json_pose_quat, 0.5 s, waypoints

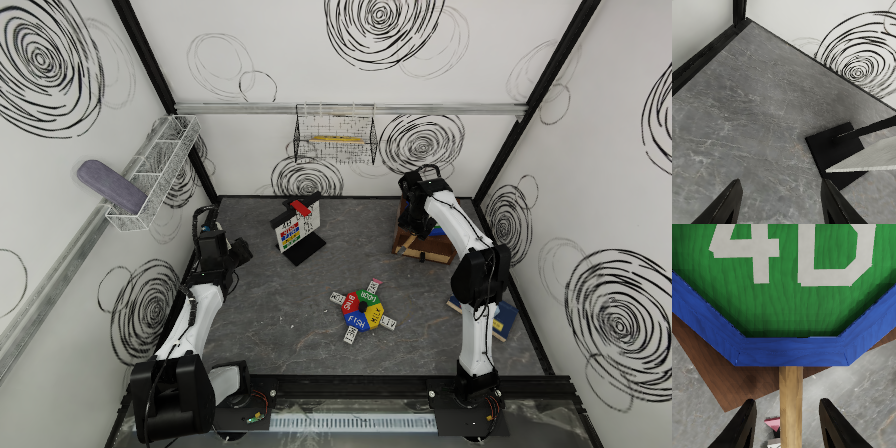R 439 -213 158, 21 -15 -97, -63 -78 -2, 45. L 358 351 176, 80 8 -59, 34 -88 35, 59. Camera -137 52 894, 64 -1 -77, 0 -100 1
{"right": {"position": [0.439, -0.213, 0.158], "rotation": [0.034, 0.934, -0.332, 0.124], "gripper": 0.045}, "left": {"position": [0.358, 0.351, 0.176], "rotation": [0.078, 0.859, 0.237, 0.446], "gripper": 0.059}}

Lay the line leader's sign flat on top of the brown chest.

{"right": {"position": [0.431, -0.209, 0.223], "rotation": [0.003, 0.925, -0.335, 0.177]}, "left": {"rotation": [0.075, 0.859, 0.238, 0.447], "gripper": 0.060}}
